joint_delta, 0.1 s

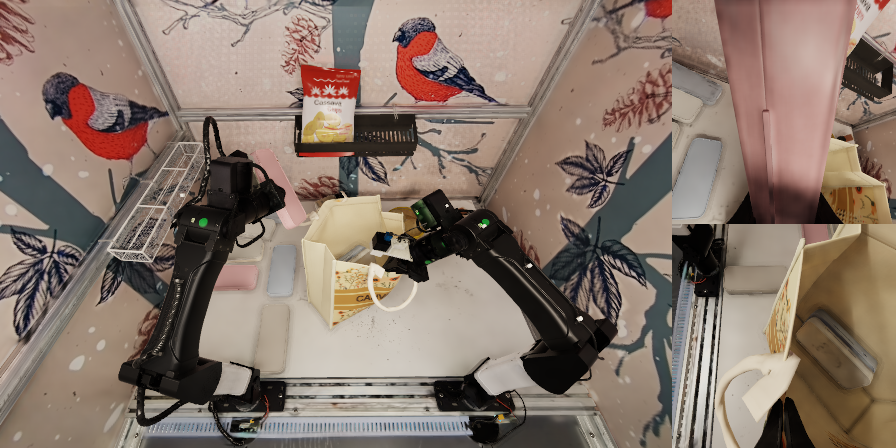R joints 34 84 98 -76 -30 -47, 219 -59 300, 4 64 -77, 100 -3 2, 4. L joints -14 80 107 -58 3 -34, 360 206 419, 82 -25 -52, 5 -87 50, 27. Camera -124 58 887, 64 1 -77, 0 -100 -1

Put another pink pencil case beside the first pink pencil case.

R500500500500500500496 L537455425580512454494
